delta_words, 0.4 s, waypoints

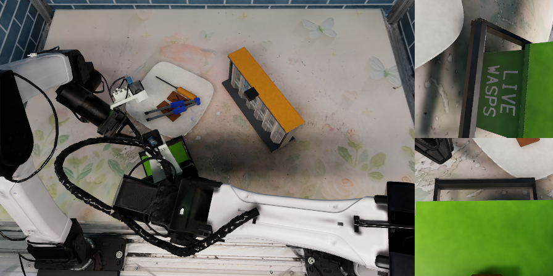R -95 577 153, -24 79 57, 92 0 40, 54. L -189 628 258, 72 59 -36, 36 -76 -54, 39. Camera 709, -2 93 38, 100 3 0

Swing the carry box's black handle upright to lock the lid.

R right 6 up 31 near 4 tipaway 0 open 1 L right 37 down 30 away 9 tipaway 3 cw 3 tipright 2 open 1
